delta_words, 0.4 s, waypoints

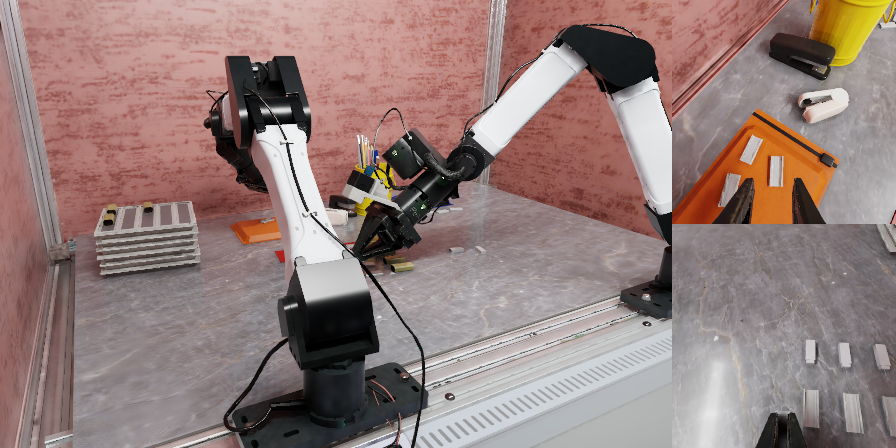R 39 306 744, -74 59 -33, -38 4 93, 9. L -116 268 1007, 42 64 64, 83 0 -55, 29. Camera 360, 0 32 95, 100 0 0

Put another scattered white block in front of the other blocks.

R left 52 down 7 near 23 tipaway 1 cw 4 tipleft 2 close 6 L right 0 open 1
